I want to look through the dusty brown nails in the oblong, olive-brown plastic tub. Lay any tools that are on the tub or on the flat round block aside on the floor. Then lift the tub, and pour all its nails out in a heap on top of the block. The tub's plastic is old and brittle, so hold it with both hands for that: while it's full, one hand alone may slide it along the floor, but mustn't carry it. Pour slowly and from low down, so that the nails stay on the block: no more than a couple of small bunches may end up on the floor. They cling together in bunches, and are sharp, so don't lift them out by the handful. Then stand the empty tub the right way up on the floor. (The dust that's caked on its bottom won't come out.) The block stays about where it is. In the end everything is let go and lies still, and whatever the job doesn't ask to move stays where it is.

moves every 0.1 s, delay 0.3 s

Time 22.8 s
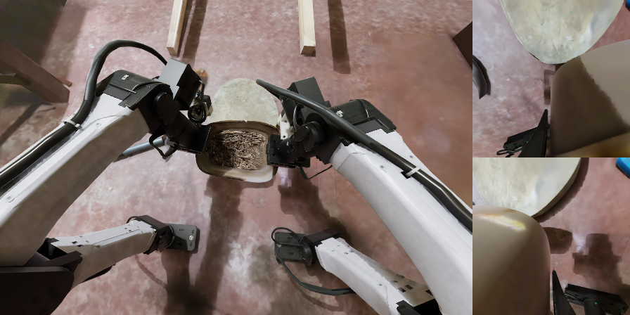C571 R524615292478596515597524492005 L477613301523597507593480470007

R506487570513499497496 L507487570513501497493
R505488570514499497496 L507488570514501497493
R505488570514499497496 L507488570514501497494
R506490570516499497496 L508490570516501496493
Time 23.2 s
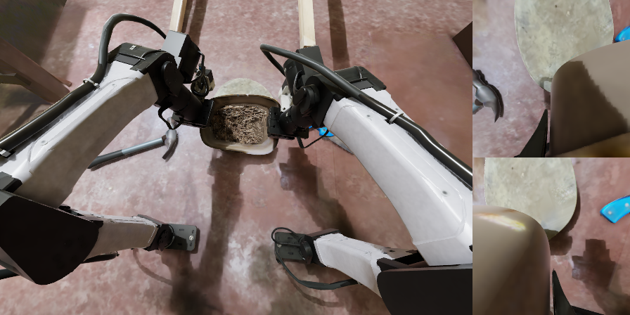C571 R526613312480595525597522495005 L479612320525595517593481469007

R507491571519499496496 L508491570519502496493
R507493566521499495496 L509493565521502495494
R507494561521499495496 L509494560521502495493
R507496552520499495496 L509496552520502495493
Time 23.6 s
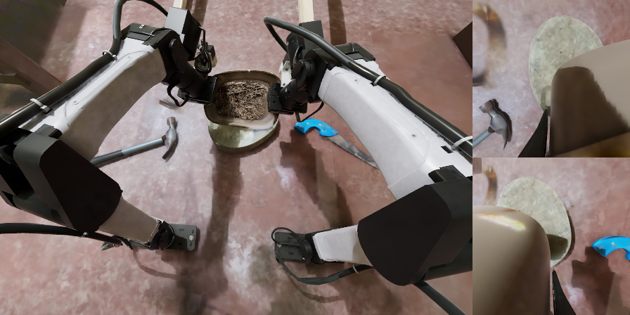C571 R528613333482590539598520499005 L481612340527591531593484467007

R506499545518499495496 L508499544518502496493
R504504534514499496496 L506504533514502496493
R503510525510499497496 L505509525510502497493
R502512517506499497496 L505510517506502498493
